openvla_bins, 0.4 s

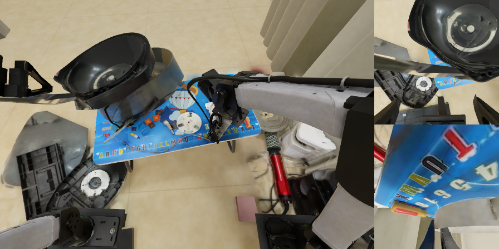R 170 -32 581, 36 12 92, -76 -53 37, 6. L -338 -76 324, 5 3 100, 100 2 -5, 92. Camera 542, -2 -47 -88

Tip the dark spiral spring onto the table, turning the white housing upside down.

128 128 128 127 129 128 0 128 128 128 128 128 128 255
